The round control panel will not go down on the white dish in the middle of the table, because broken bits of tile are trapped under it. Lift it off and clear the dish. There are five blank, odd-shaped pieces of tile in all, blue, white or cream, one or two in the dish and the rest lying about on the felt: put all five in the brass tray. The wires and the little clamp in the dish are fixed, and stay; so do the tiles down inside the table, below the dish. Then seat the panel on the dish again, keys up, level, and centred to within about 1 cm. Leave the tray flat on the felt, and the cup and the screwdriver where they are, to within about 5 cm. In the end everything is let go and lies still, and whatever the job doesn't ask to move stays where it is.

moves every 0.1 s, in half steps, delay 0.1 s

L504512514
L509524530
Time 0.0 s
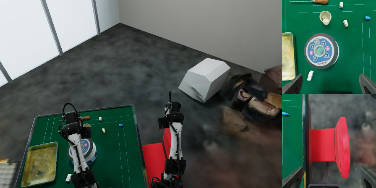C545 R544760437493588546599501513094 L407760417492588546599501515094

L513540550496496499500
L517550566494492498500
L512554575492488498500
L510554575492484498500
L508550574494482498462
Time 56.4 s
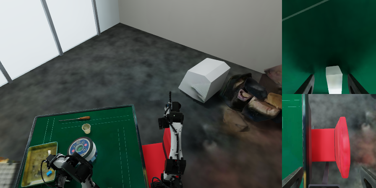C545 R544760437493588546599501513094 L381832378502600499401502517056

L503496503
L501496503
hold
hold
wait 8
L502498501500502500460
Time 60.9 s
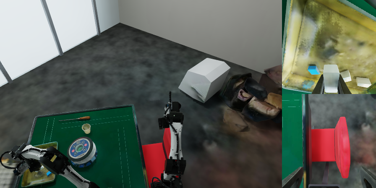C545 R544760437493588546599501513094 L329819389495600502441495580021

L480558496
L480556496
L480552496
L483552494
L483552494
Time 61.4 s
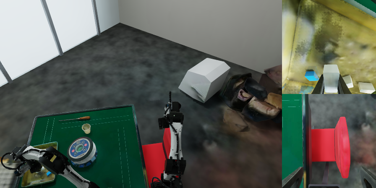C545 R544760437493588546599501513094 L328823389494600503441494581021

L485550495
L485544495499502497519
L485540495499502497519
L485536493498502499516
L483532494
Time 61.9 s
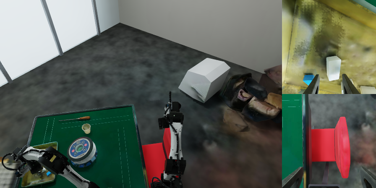C545 R544760437493588546599501513094 L329825389495600502441495581038

L483532494
L483532494
L485532495
L485532495
L485532495
L485532495
L485532493
L487528494
L490524493
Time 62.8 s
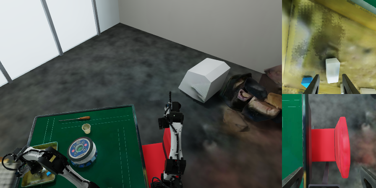C545 R544760437493588546599501513094 L328826389495600503442495581038

L490522493
L490522493
L492522493
L492522493
L492522493
L492524493
L492522493
L494520494
L493516496
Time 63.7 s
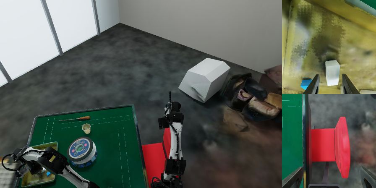C545 R544760437493588546599501513094 L327827389495600503442495581038

L495516496
L495516496
L495516496
L496516494
L496516494
L496514494
L497512495
L497510495
L497510495
R483506494500500506500 L499492497
R465512491498500512500 L500474500
R440520485497500522500 L503450503499516504500
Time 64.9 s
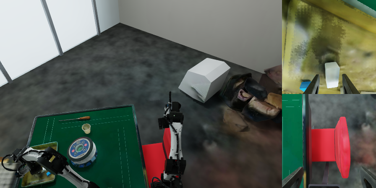C545 R543760437492589546599501514094 L327828389495600503442495581038

R423522479497502528500 L506424506498532508500
R414520479500504534500 L511404512498544512500
R412518480501506536500 L513382517498550518500
R411516484500508538500 L517368526499554523511
R410516486500508540500 L521366534500556525511
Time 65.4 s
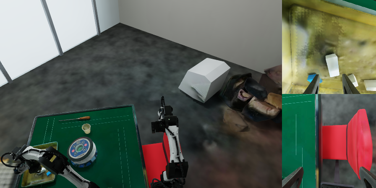C545 R529767432480589541598515515094 L328821390494600503458495591041

R409516488499508542500 L528376536499556523506
R409516488499508542500 L533388536497556522500
R409514488501508542500 L538396539495554522500
R408512487501506542500 L541400543497554522500
R409510490501508542500 L544402546496554524500
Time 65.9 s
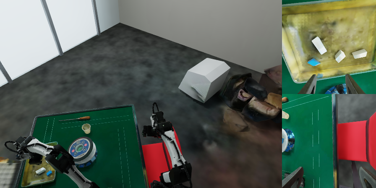C545 R513773427463585538593534513094 L334806398486599507491491599049

R408508491501508542500 L544404546498554525500
R406508491499508542460 L546408546498552527500
R406506491499508542460 L546412546498552525500
R406504493501506542473 L546416546498552525500
R408504493500508544493 L549418545498552525500
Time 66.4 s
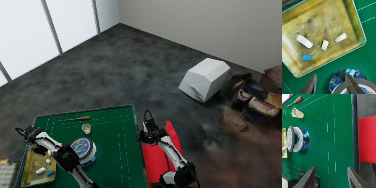C545 R496780422448578536585552510053 L343795409480597513526492596049

R408502493500508544500 L545416544500548525500
R406498493500508546500 L542414541502546526500
R405494495502508545500 L533416534503540524500
R407492495502508545500 L527420528503534522500
R408492498502508545500 L519428519504526520500
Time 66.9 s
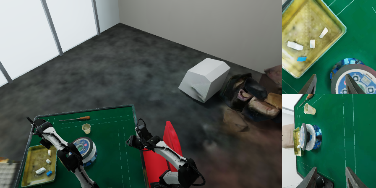C545 R477786416432566532571570507048 L352788419478596518555497584049

R409496502502510545500 L515436511503520518500
R410500505501512542500 L509442505503512516500
R408502504501512542500 L504444501506506514500
R408496506503512543500 L503448499506504514500
R408492506502512545500 L503452499506502513500
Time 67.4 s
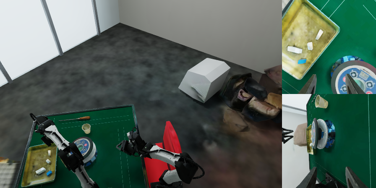C545 R461793411421553529557582504048 L354786421477596519561499579049

R410490505504514547500 L503452499506502513500
R411488503504514547500 L503452499506502513500
R411486501503512549500 L503452499506502513500
R413482503503512549500 L503452499506502513500
R414480506501512549500 L503452499506502513500
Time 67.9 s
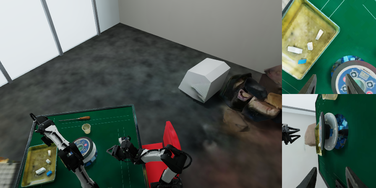C545 R444799408413539529541591501048 L354786421477596519561499579049

R420480508502512547500 L503452499506502513500
R441470513502512539500 L503454499506500513500
R446460518504510533500 L500466500506500508500
R446450523508510528500 L500486500
R442458523507508523500
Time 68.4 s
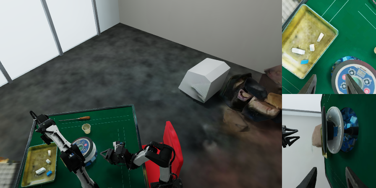C545 R434804407410530531530595498048 L354780421472593523562499579049

R457468518507506519500 L498504499
R467476517504506514500 L498506499
R471478518504506514500 L497504501
R467476517504506514500 L497504501
R469478517505506512500 L497504501
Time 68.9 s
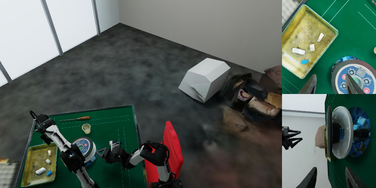C545 R428804409409526532527596498048 L355780420472593523562499579049

R474478515505506512500 L497504501
R474478515505506512500 L497504501
R474480515503506511500 L497504501
R475480513503504509500 L497504501
R479478512503504509500 L497504501
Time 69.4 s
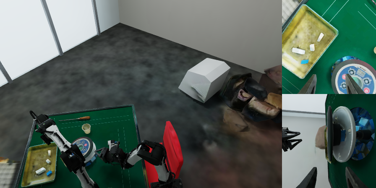C545 R424804410409525532526597499048 L355780420472593523562499579049

R484478510503504509500 L497504501
R489484509503504509500 L497504501
R489486509501504509500 L497504501
R489486509501504509500 L497504501
R489482509503504509500 L497504501
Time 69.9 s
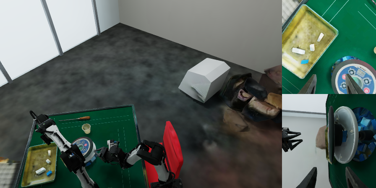C545 R424804410409524532525597499048 L355780420472593523562499579049

R489482507503504509500 L497504501
R489482509503504509500 L497504501
R489482509503504509500 L497504501
R489482509503504509500 L497504501
R489480507503504509500 L497504501
R489480507503504509500 L497504501
R489482507502504507500 L497504501
R491482508502504507500 L497504501
R491484508502504507500 L497504501
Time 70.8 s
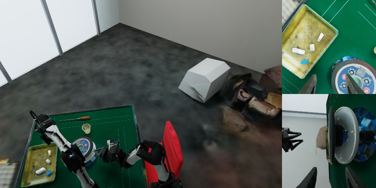C545 R423804410408524533525597499048 L355780420472593523562499579049

R492486506502504507500 L497504501
R492486506502504507500 L497504501
R492486506502504507500 L497504501
R492486506502504507500 L499504502
R492486506503504505500 L499504502
R494488504503502505500
R494488504 L497504501
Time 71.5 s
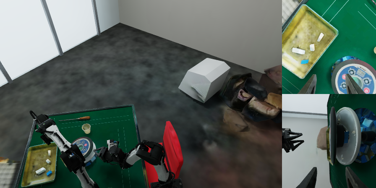C545 R423803411408523533524597499048 L355780420472593523562499579049

R496490505 L499504502
R496490505
R496490505
R484498510
R477504514 L497504501
R474506517
R478504516
R481498515
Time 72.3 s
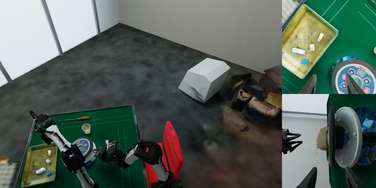C545 R420806412409523533524597499048 L355780420472593523562499579049

R481496513
R482498511
R485498508
R487498508
R486496510
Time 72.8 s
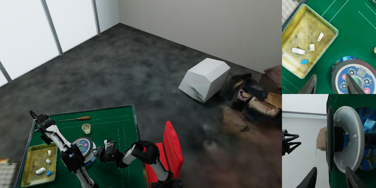C545 R417807413408522533524597499048 L355780421473594522562499579049

R489494509
R491494508
R494494506
R496492507
R496492507
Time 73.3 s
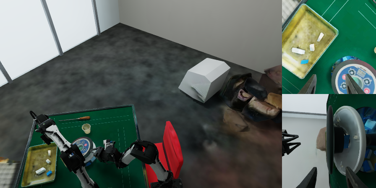C545 R416807413408522533523597499048 L355780421473594522562499579049

R496492505
R496492505
R496492505
R496492505
R496492505
R496494505
R498496506
R499498504
hold
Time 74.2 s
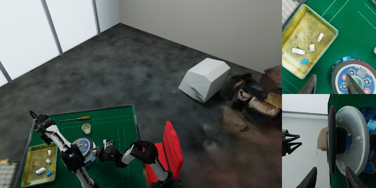C545 R415806413408521534522598500048 L354780421472593522562499579049

hold
hold
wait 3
R490504505
R479504508
R469506511
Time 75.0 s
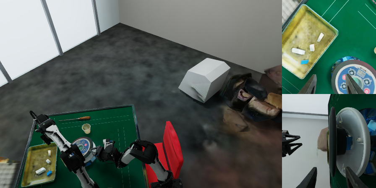C545 R414806415408520534521598500048 L354780421472593522562499579049

R472508510
R481512507
R486516504
R486518504497500495500
R486518504497500495500
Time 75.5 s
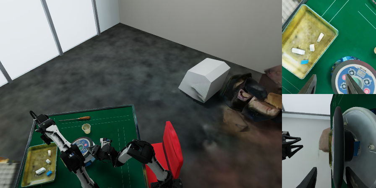C545 R409806417408517534519598501048 L354780421472593522562499579049

R489518503496500492500
R493518502496500492500
R493520502496500492500
R494524500496500492460
R496526499496500492460
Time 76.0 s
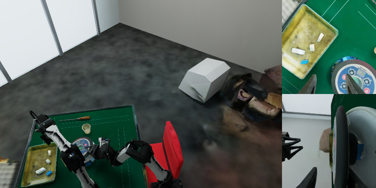C545 R406807418408518534519598501038 L354780421472593522562499579049

R498516499497500495472
R496500499500500500484
R496498499500500500484
R496498499500500500484
hold
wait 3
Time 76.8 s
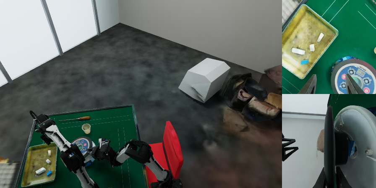C545 R406809418408520534521598499016 L354780421472593522562499579049

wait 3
R501480498
R501460498
R500432500 L509500499498502499500
R503404499500504500490 L518502497498504499500
R511380499499508502490 L529502495498506499500
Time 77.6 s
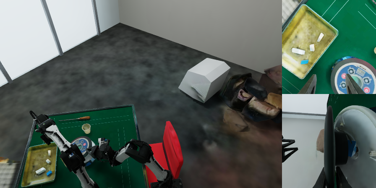C545 R406808418409523534524597498016 L354780421472593522562499578049

R517358499502510507490 L540504492498510499500
R542354507504514514490 L550502487498512499500
R558354508504516520490 L555490484501514503500
R579372509505516523490 L560482484503516505500
R596402508506516521490 L562482484503516503500
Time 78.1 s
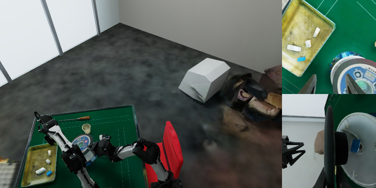C545 R411797418412530537530595494016 L361783420476595521565500576049

R604430510503516516490 L568488484501518503500
R606440517503518516490 L571494483500518500500
R605434519505520518490 L578498481500520500500
R604426517508518521490 L579496481500522500500
R603422514507518523490 L585500479500524500500
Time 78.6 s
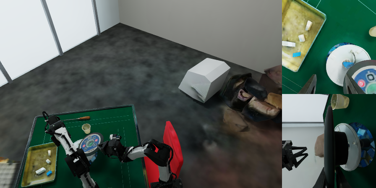C545 R429795419416532543531595490016 L373783419478595523572500569049

R601426513507518523490 L586504479500524500500
R601438513508516521490 L587518478500524500500
R601452512507516519490 L584528481501524498500
R599466511507516519490 L574544484501524498500
R592474507507514519490 L562550489503522499500
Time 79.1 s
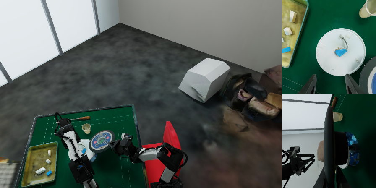C545 R448793421419530551527595486016 L389787416482596524582501558049

R565468502507510519490 L542536493504518501500
R554464503508506520490 L532532498504516501500
R546456502512506523490 L525526502506516500500
R548458501512506523490 L526530498506516500500
R536456499512502523490 L523522495504514499500
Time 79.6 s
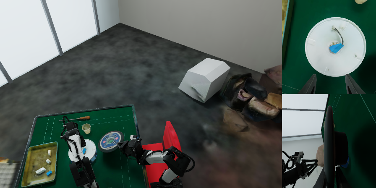C545 R461798423424533556528594482016 L395796415485596523586501550049

R526448498514500523490 L520516496506512500500
R521444499514500523490 L518512497506512500500
R520446496514500523490 L520514496504512499500
R520448496514500523490 L521514494505512497500
R518450495514498523490 L521512494505512497500
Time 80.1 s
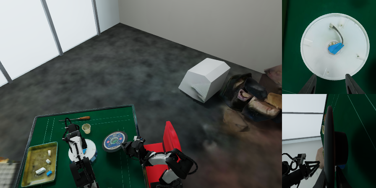C545 R467799423426534559527594480016 L396801416485596524588502547049

R518452495514498523490 L521512494503510497500
R516448495514498523490 L521510494505510497500
R512444495515498524490 L521508494505510497500
R506440496515498524490 L520506492503508497500
R502442494515496524490 L517500493503508497500
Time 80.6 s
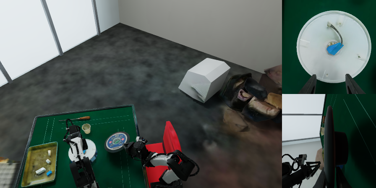C545 R470801423427534559527594479016 L397804415485596524589502545049

R502444494514496521490 L516498495505508497500
R501444496514496521490 L517498493503508497500
R501444496514498521490 L517498493503506497500
R501444496514498521490 L518498491503506497500
R501444496514498521490 L518498491503506497500
R501444496514498521490 L518498491503506497500
R501444496514498521490 L518498491503506497500
R501444496514498521490 L518498491503506497500
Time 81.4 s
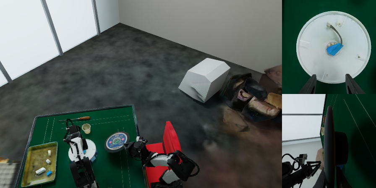C545 R470800423427533559526594480016 L397804416485596525590502544049

R499448497514498521490 L515498492503506497500
R498460499512498516490 L510500495
R496472501509498511490 L507502498
R497480501506498508490 L505504497
R497482501506498508490 L503504497
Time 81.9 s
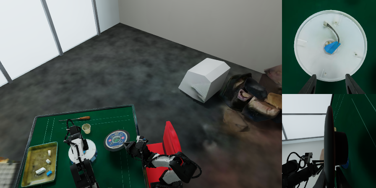C545 R470796423425527560521596483016 L399803415487595527591501542049

R497482501506498508490 L503504497
R498482499506498508490 L503504497
R498482499506500508490 L503504497
R498482499506500508490 L503504497
R497482501506500506490 L503504497
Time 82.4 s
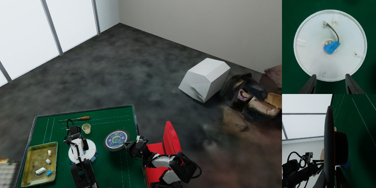C545 R470796423424527560521596483016 L399803415487595527591501542049

R497482501506500506490
R497480501506500506490
R497480501506500508490
R497480501506500508490
R497480501506500508490
R497482501506500506490
R497482501506500506490 L497504503496508499500
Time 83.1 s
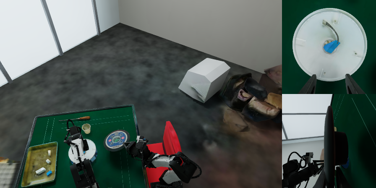C545 R470796423424526560520596483016 L399803415487596527591500542049

R497484501504500506490 L495510509492518499500
R497486501504500506490 L491518514485530500500
R497486501503500505490 L489526520480540498500
R497486501 L486524525478546497500
R498488499 L484520522478548497500
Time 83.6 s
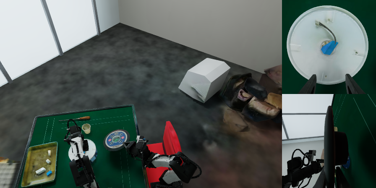C545 R470795423424525560520597484016 L399807418492597522597502524049

R498488499 L484520518475548498500
R497488501 L486524512473548498500
R497488501 L489528507472548495500
R498488499 L491530501470550495500
R498488499 L492530498470548497500
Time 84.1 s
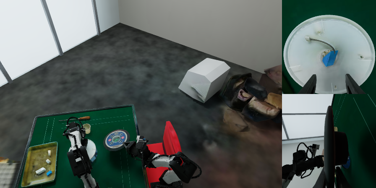C545 R470795423424525560519597484016 L396812423497599513600504493049

R497488501 L494530494470548497500
R497488501 L495534490474536496500
R497488501 L494536486478526497500
R498488499 L495532484482516498500
R497488501 L494530486484510499500
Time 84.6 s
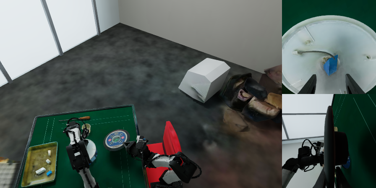C545 R470795423424525560519597484016 L396816424500600506596501473049

R497488501 L494532486485504500500
R498488499 L494536486485502500500
R498488499 L494538486487500500500
R497488501 L496540486487500500500
R497488501 L496540486487498500500
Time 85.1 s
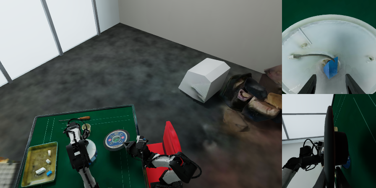C545 R470795423424525560519597484016 L396819424501600505595501470049

R498488499 L496534486487498500500
R497488501 L496528486487498500500
R497490501 L496524486485498500500
R497490501 L496524486485498500500
R498490499 L497524484485498500500
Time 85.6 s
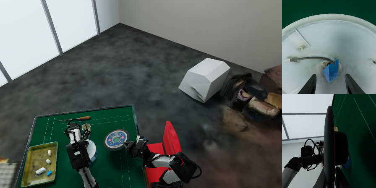C545 R470795423424525560519597484016 L396820424501600505595501470049

R498490499 L497522484487498500500
R497490501 L497522484487498500500
R497490501 L497522484487498500500
R497490501 L497520484485498500500
R498490499 L497520484485498500500
R497490501 L497520484485498500500
R499490502 L497520484485498500500
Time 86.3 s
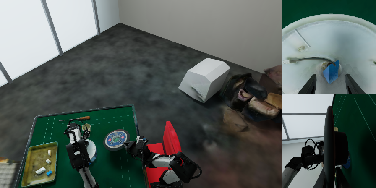C545 R470795423424525560519597484016 L396821424501600505595501470049

R498492499 L497520484485498500500
R498492499 L497516484487498500500
R500492500 L497506489492498499500
R500492500 L499500491
R500492500 L501498492
